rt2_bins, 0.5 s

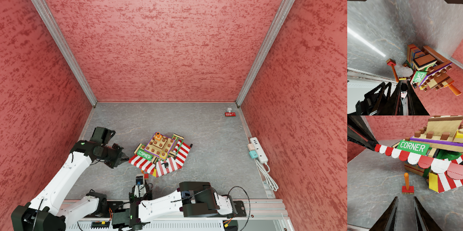R 103 110 89, 90 13 -43, 11 -99 -6, 31. L 202 192 151, 20 -47 -86, 81 -41 42, 11. Camera -122 -36 893, 63 -1 -77, -1 -100 1

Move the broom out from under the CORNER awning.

0 128 128 127 127 128 128 167 128 128 128 128 128 128 255
